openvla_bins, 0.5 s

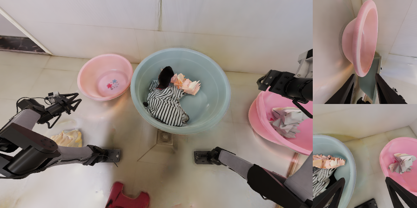R 438 -72 403, 26 -26 93, 92 37 -16, 91. L -458 -37 628, 52 -59 62, 19 -63 -75, 46. Camera 728, -1 -37 -93

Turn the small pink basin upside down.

128 128 128 128 128 128 254 122 132 132 131 131 127 126
